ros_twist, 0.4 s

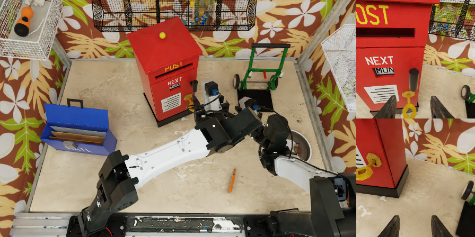R 382 -178 142, 79 56 -25, 57 -82 -2, 40. L 371 -51 270, 92 32 -21, 33 -94 2, 45. Camera -5 10 855, 45 2 -89, 1 -100 -2

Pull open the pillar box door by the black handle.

right_twist: {linear: {x: -0.001, y: -0.002, z: -0.001}, angular: {x: 0.00, y: 0.01, z: 0.00}}
right_gripper: {position: 0.040}
left_twist: {linear: {x: 0.044, y: 0.017, z: -0.014}, angular: {x: 0.04, y: 0.03, z: 0.00}}
left_gripper: {position: 0.045}
